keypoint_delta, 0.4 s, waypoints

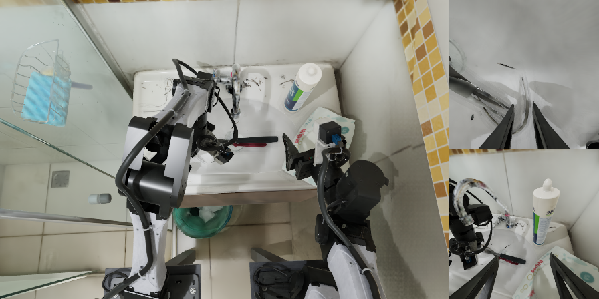R 178 618 201, -29 33 90, 95 2 30, 76. L -78 815 215, -9 95 -28, -55 -29 -78, 26. Camera 769, 1 97 26, 100 -1 0

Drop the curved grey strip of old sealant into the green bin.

R500500500504500501496500499 L499511498501497494496497487
